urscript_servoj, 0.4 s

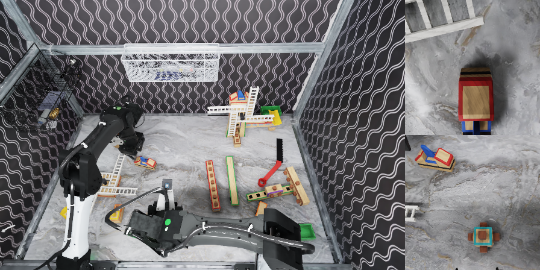R joints 80 92 71 -45 46 71, 187 26 180, 75 15 -65, 4 -98 -18, 28. L joints -7 135 126 -81 1 -87, 445 193 89, 0 -1 -100, 96 -26 0, 45. Camera -101 -108 914, 62 1 -79, 1 -100 -1
servoj([1.3883, 1.6125, 1.2473, -0.7803, 0.7962, 1.2376]) # right
rq_move(181) # right
servoj([-0.1262, 2.3553, 2.1997, -1.4096, 0.0207, -1.5263]) # left
rq_move(133) # left

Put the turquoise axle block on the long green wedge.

servoj([1.4592, 1.7926, 1.2069, -0.7119, 0.9450, 1.3608]) # right
rq_move(182) # right
servoj([-0.1262, 2.3553, 2.1997, -1.4087, 0.0207, -1.5263]) # left
rq_move(132) # left
